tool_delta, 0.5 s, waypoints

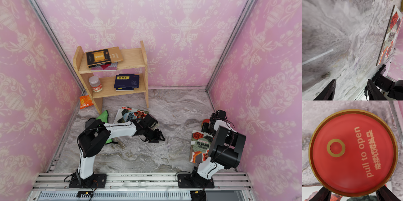R 401 857 424, 12 94 32, 94 0 -35, 63. L 59 841 350, 68 72 -13, 72 -69 -9, 52. Camera 885, 0 77 64, 100 0 0

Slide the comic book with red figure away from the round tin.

R474501480499494506499 L499500500499501500501
